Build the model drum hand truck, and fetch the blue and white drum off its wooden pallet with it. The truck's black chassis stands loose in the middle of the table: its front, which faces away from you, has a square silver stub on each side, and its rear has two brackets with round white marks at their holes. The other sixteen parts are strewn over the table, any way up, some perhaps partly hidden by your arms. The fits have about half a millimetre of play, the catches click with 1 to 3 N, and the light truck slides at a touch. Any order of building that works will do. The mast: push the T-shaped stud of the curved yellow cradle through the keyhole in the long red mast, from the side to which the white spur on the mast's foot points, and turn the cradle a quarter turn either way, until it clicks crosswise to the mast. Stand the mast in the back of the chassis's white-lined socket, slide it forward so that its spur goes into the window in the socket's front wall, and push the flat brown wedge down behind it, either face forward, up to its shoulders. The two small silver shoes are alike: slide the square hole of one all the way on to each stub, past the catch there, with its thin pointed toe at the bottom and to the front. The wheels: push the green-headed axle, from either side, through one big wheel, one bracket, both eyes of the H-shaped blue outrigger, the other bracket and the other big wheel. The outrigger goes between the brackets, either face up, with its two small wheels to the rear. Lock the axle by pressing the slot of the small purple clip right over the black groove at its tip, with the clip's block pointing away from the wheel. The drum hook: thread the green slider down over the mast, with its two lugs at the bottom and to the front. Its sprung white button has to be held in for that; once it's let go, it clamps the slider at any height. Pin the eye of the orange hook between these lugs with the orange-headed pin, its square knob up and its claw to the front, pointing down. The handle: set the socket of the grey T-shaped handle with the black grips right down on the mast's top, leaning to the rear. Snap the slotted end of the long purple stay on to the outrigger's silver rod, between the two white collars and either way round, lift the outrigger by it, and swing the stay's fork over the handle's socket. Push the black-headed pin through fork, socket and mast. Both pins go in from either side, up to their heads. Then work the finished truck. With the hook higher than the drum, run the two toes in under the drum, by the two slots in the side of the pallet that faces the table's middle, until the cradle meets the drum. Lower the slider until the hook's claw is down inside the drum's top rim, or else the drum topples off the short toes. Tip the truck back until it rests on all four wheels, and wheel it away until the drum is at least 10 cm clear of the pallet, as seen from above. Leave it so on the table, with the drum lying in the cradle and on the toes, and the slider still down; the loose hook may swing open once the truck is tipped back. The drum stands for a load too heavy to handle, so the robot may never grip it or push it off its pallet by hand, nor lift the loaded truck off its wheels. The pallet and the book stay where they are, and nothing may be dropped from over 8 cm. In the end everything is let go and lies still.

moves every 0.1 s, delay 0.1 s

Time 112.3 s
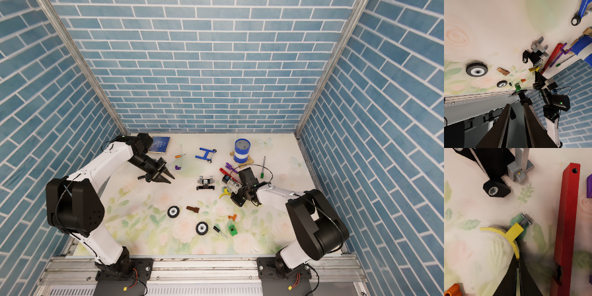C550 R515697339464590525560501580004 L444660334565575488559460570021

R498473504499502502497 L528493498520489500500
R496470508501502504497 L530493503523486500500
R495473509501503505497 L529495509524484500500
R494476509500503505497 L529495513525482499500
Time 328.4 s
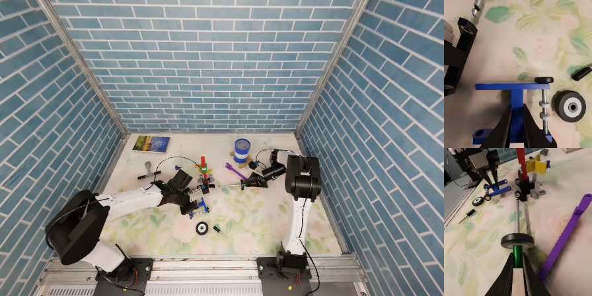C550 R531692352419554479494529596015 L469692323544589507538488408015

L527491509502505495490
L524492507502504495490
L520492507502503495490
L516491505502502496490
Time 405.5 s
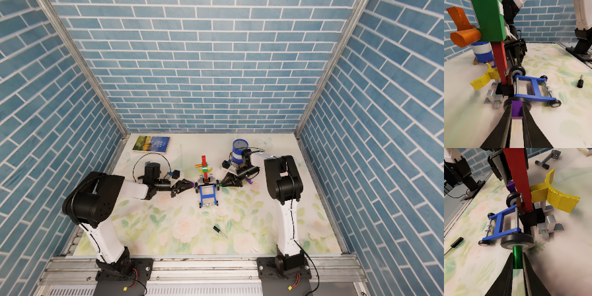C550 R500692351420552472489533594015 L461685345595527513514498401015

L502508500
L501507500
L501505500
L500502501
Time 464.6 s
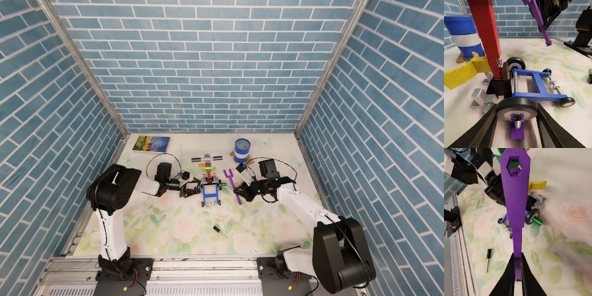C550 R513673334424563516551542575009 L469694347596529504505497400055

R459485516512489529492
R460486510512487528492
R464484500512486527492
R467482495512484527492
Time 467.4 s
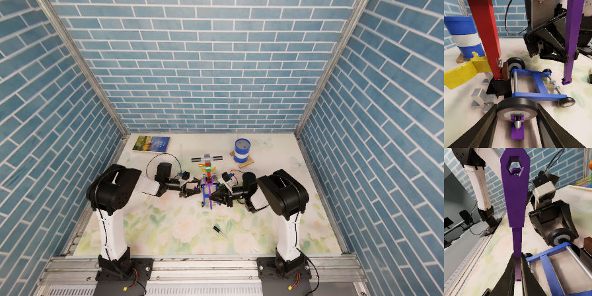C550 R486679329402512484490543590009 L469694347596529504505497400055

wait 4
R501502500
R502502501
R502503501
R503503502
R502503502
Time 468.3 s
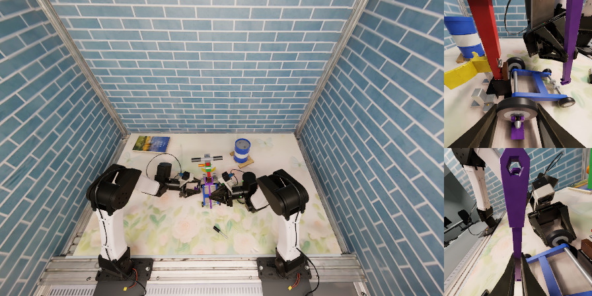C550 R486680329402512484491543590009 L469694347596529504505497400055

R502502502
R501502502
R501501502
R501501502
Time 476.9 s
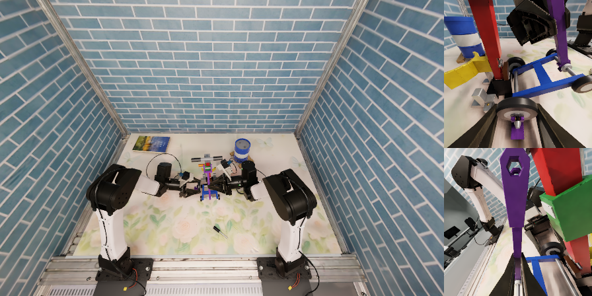C550 R485670338402511483491554584009 L469694348596529504505497400055

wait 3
R501500500
R501499500
R501499501
R501498502
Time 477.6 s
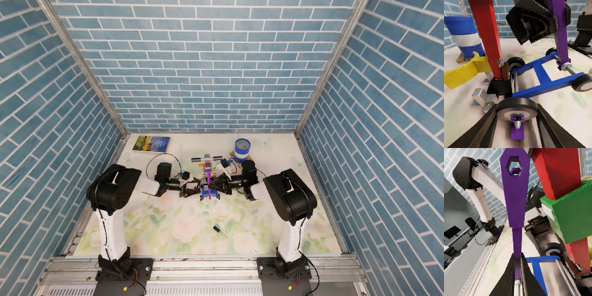C550 R485669338402511483491555583009 L469694348596529504505497400055

R501497502499500500492
R501497503
R500496503
R500496504498501500492
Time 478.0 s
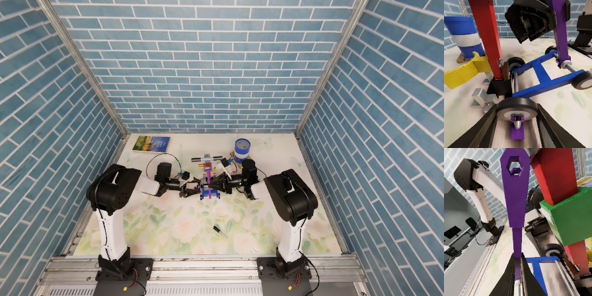C550 R485668338402510482491555583009 L469694348596529504505497400055

R500496504
R500496505497501499492
R500495506
R500495506
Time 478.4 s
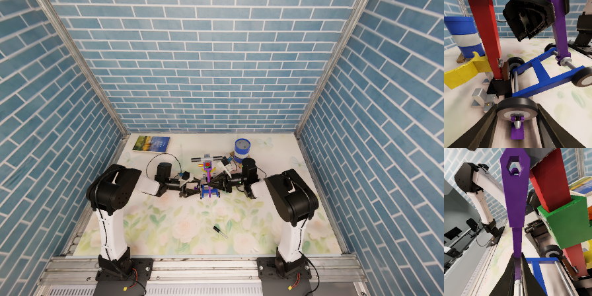C550 R485667339402510482491556582009 L469694348596529504505497400055

R500496505498500500492
R500498504
R500498504497500500492
R500499504
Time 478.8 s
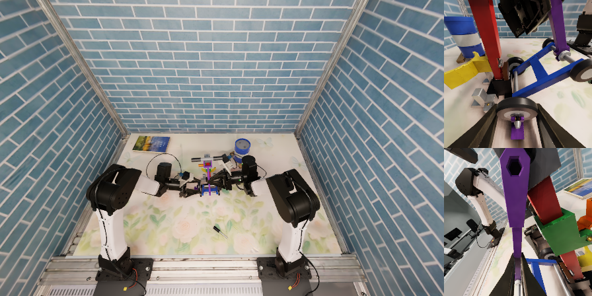C550 R485665341402510483491557582009 L469694348596529504505497400055

R500499503
R500500502
hold
hold
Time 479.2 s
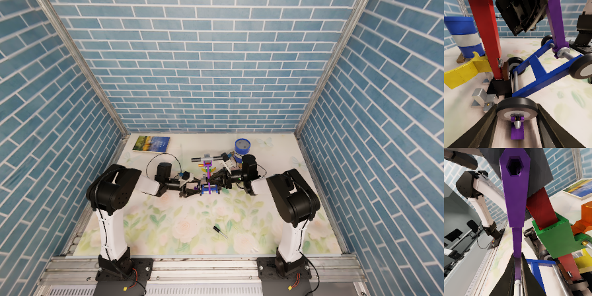C550 R485664342402510483492558581009 L469694348596529504505497400055

hold
hold
L500500500499500500514
L500500500
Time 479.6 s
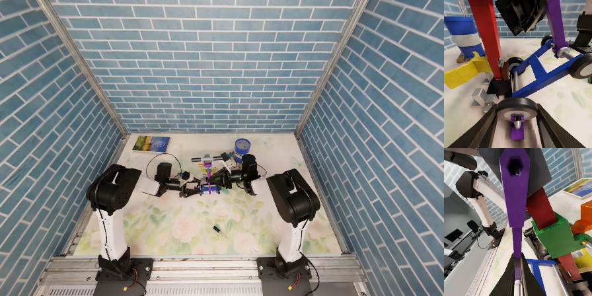C550 R485664342402510483492558581009 L469694347596529504505497400061

L500500499499500500508
hold
hold
hold
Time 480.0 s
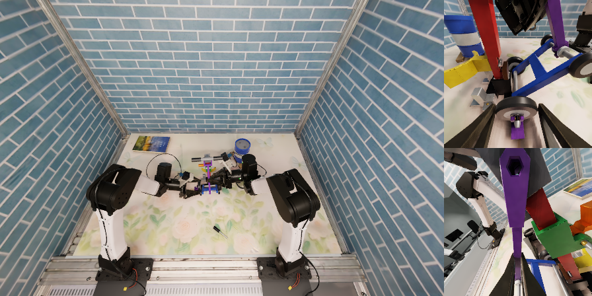C550 R485664342402510483492558581009 L469695347596529504505497400064

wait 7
L497499500
L494498500
L487495497
L480492495
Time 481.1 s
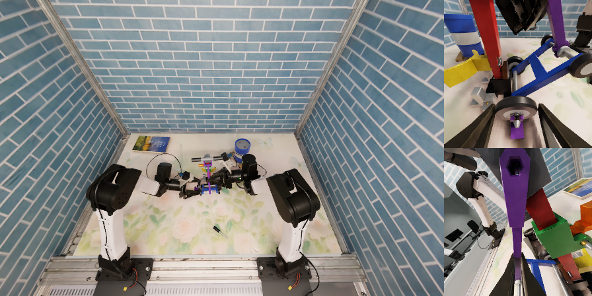C550 R485664342402510483491558581009 L468694347595530504506496400064

L478488483502503503500
L481488470502507506500
L492489455501510509500
L498493448499511511500
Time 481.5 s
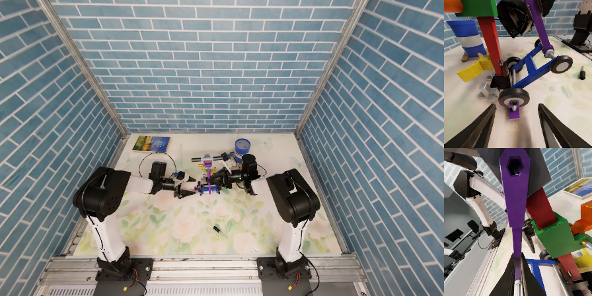C550 R485665342402510482491558581009 L463688342594534502502501400064

L501499445497511513500
L503502445497511515500
L503502446498510516500
L501502447498509516500
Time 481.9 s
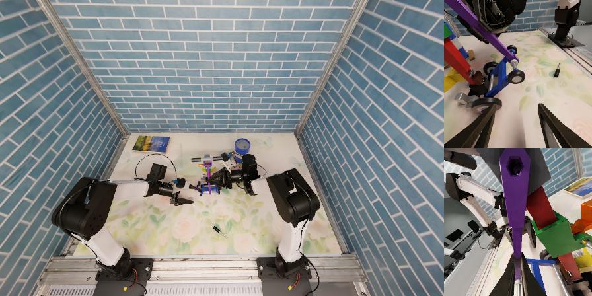C550 R485665342402510482491558581009 L465684329590544494492502400064

L502502448498510517500
L504503450499511518500
L502506458498509516500
L506510464500510518495
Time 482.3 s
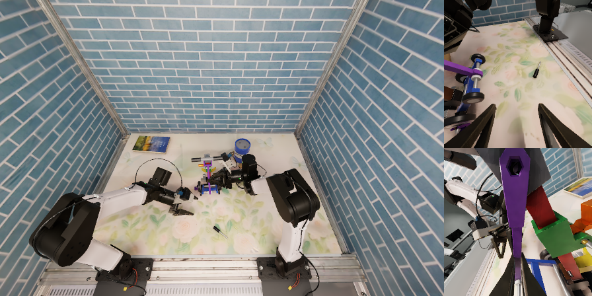C550 R485665342402510482491558581009 L469680314581557484479503402063

L511513469501511520495
L519514475503514521489
L524511484506516520491
L523514491506515520487
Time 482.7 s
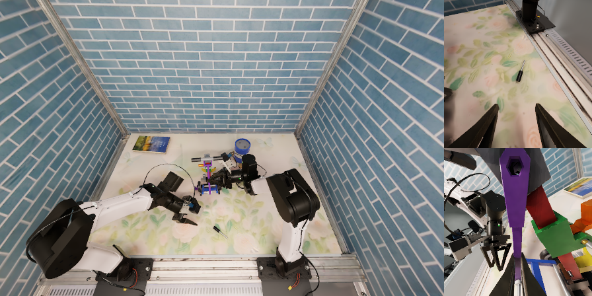C550 R485665342402510482491558581009 L477681307569568476465503406051

L519518491505513520492
L511517491504510518500
L507515492503509515492
L504513494503508513492
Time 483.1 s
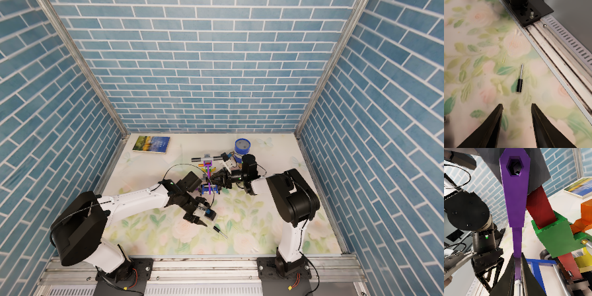C550 R485665342402510482491558581009 L486683305554580473452502412038

L504512495502507512500
L503511494502507511500
L503510495501506510500
L500509496500505508500
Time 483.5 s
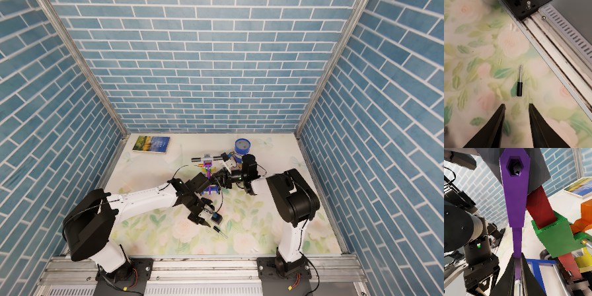C550 R485665342402510482491558581009 L489683304547584472448501415036

L500509496500504508500
L501509495500505508500
L502509494501505508500
L500509496500504506500
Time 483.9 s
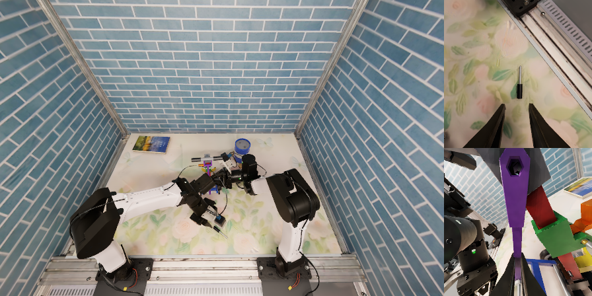C550 R485665342402510482491558581009 L491684304543586472445500417036

L497508497500503505500
L496508498499502505500
L497507498499502504500
L497507498499502504500
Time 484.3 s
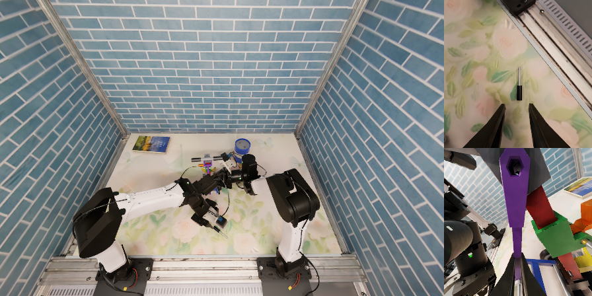C550 R485665342402510482491558581009 L491684304541587472444500417036

L497507498499502504500
L497506498499502503500
L498503498
hold
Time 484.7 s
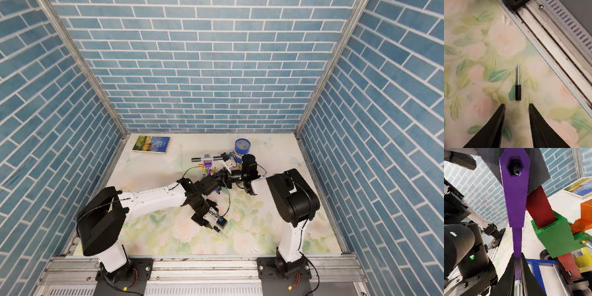C550 R485665342402510482491558581009 L491686303538588471443498418036

hold
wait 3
L502505500
L503509499
L504515498
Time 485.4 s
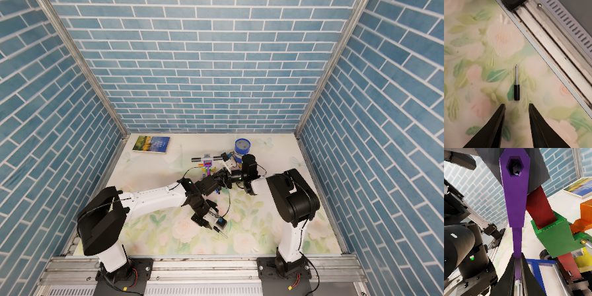C550 R485665342402510483491558581009 L491687303537588470442497419036

L505518498
L504519497
L502515498
L502513499
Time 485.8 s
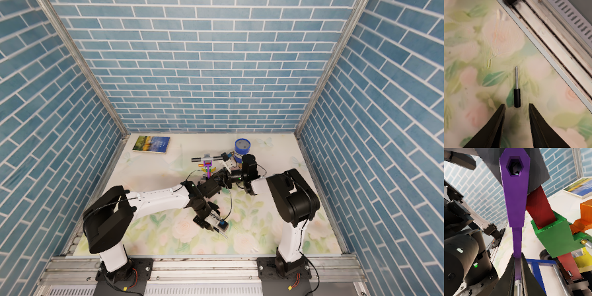C550 R485665342402510483491558581009 L492691302537588470441497419036

L502512499
L501513498
L500514497
L500511498
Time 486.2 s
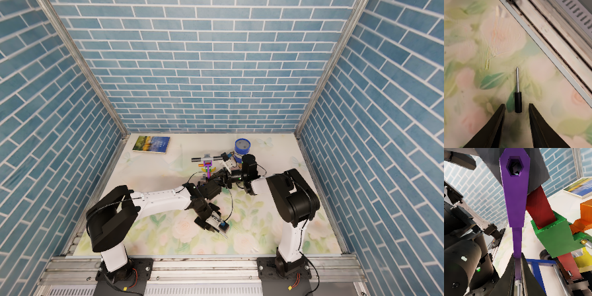C550 R485665342402510483491558581009 L493693302538588470441498419036

L500511498
L500511498
L499510498
L498508498
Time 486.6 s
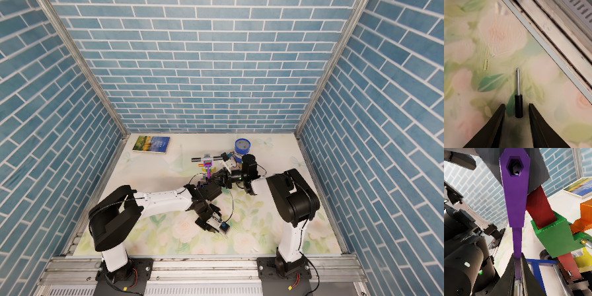C550 R485665342402510483491558581009 L494695302538588470441498419036

L498506499
L498505499
L498505498
L497505498
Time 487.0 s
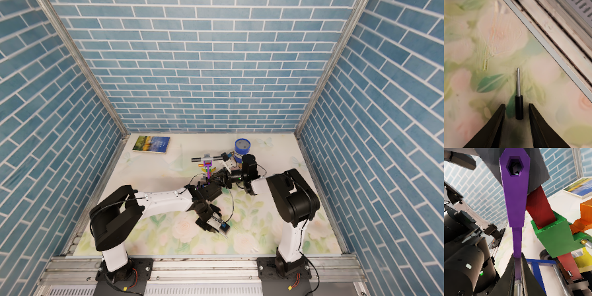C550 R485665342402510483491558581009 L494695302538588470441499419036

L498505498
L499503499
hold
L500500500500499500463
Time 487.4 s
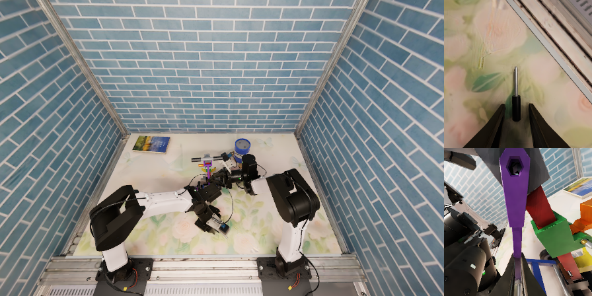C550 R485665342402510483491558581009 L493696301538588470442498418025

L500500500500499500463
L499500500500500500485
L499500500500500500489
L499500500500500500489
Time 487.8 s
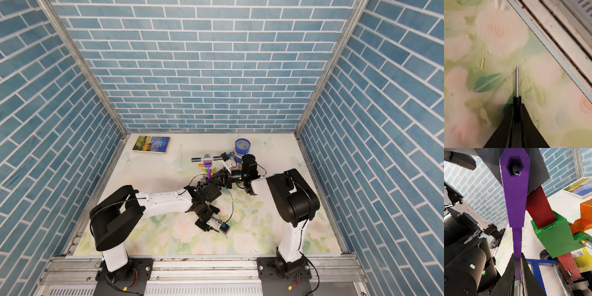C550 R485665342402510483491558581009 L493696301538588470443497418011

L499500500500500500489
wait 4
L499496500
L499492500
L496482503502499499490
L493473505505498498490
L487464509511496496490
L484459513516495493490
L480460517520494492490
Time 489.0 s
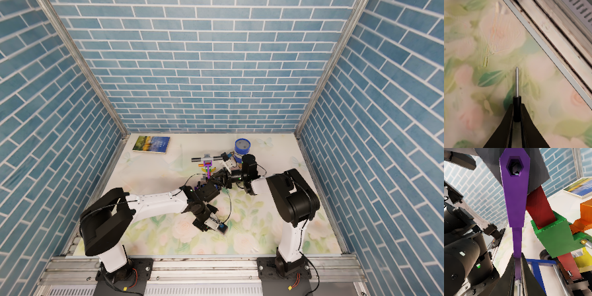C550 R485665342402510483491558581009 L489688301541589480444507417011

L479463523522493491490
L479464527524492490490
L480464529526492489490
L481462530527492488490
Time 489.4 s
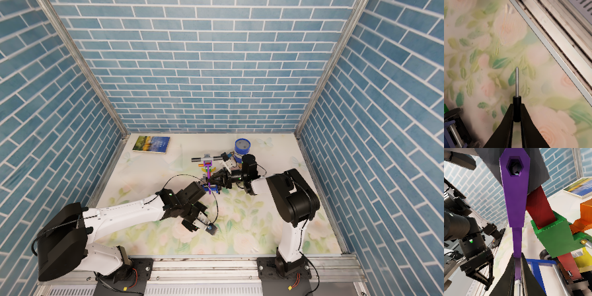C550 R485665342402510483491558581009 L480680304547588498451525417011

L481461530528492488490
L481460531528492488490
L481459531528492488490
L484459536528491489490
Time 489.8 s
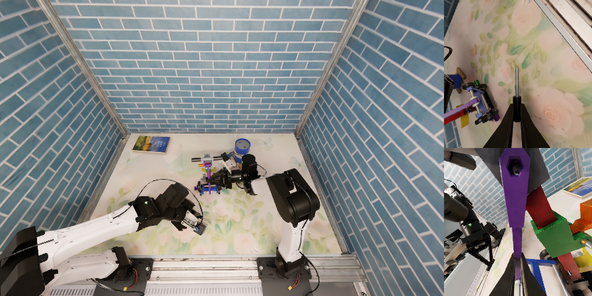C550 R485665342402510483491558581009 L471670309555580525461551423011

L486459539528490489490
L490460546528489490490
L492460550528488491490
L497465541522491492490
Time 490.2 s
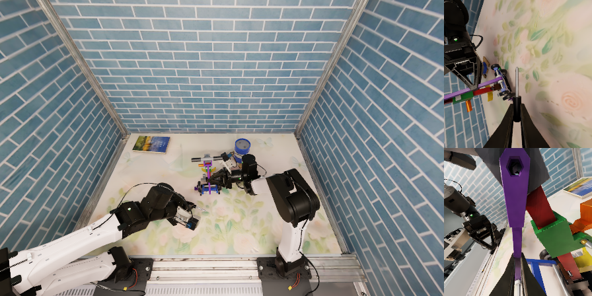C550 R485665342402510483491558581009 L466664317556570545471567432011

L497463541522490492490
L496461544524489491490
L496465538521490492490
L495463541522489491490
